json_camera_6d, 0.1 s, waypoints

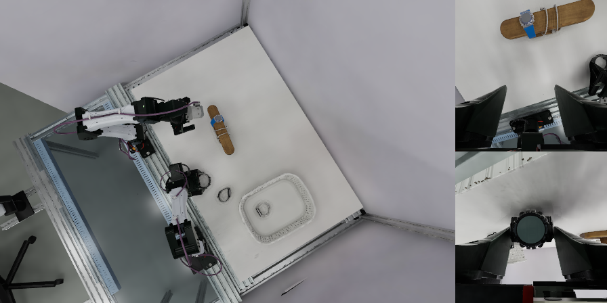R -125 145 1366, 25 1 97, -19 -98 6, 70. L -178 -135 1206, 54 0 84, 18 98 -11, 84. Camera 1397, 1 -12 -99
{"right": {"position": [-0.125, 0.145, 1.366], "rotation": [-0.949, 0.194, 0.247, -0.186, -0.981, 0.057], "gripper": 0.070}, "left": {"position": [-0.178, -0.135, 1.206], "rotation": [0.820, -0.214, -0.530, 0.183, 0.977, -0.112], "gripper": 0.084}}

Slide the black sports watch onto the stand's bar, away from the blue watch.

{"right": {"position": [-0.122, 0.144, 1.330], "rotation": [-0.955, 0.186, 0.231, -0.174, -0.982, 0.070], "gripper": 0.056}, "left": {"position": [-0.178, -0.134, 1.207], "rotation": [0.823, -0.212, -0.527, 0.184, 0.977, -0.106], "gripper": 0.085}}
